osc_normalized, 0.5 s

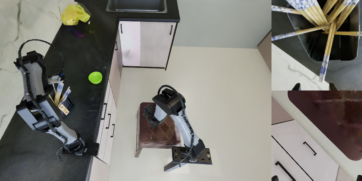R 275 -86 -167, 36 18 -91, -69 -61 -39, 93. L 235 506 226, -8 34 -94, -66 -72 -20, 34. Camera -158 -16 907, 54 4 -84, 6 -100 -1

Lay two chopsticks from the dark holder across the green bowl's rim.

[-0.002, -0.003, 0.003, 0.000, 0.003, -0.003, -1.00, -0.166, 0.135, -0.068, -0.031, 0.142, -0.088, 0.27]
